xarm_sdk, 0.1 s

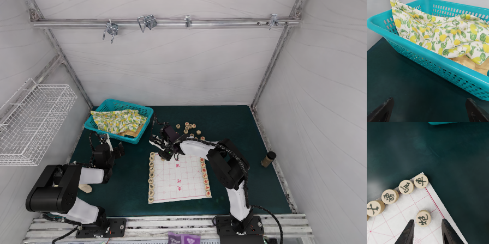R 339 53 61, 27 48 -83, 89 -46 3, 35. L 376 330 79, 88 21 -42, 24 -97 1, 93. Camera -127 -52 872, 64 -1 -77, -2 -100 0
right.set_servo_cartesian([339.3, 52.7, 60.9, 178.1, -33.5, 63.7])
right.set_gripper_position(316)
left.set_servo_cartesian([376.4, 330.0, 78.7, 179.0, -65.0, 14.8])
left.set_gripper_position(850)

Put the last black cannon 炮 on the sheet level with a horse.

right.set_servo_cartesian([368.5, 36.4, 92.4, 177.5, -36.6, 51.6])
right.set_gripper_position(313)
left.set_servo_cartesian([376.5, 330.0, 78.9, 179.2, -65.1, 14.6])
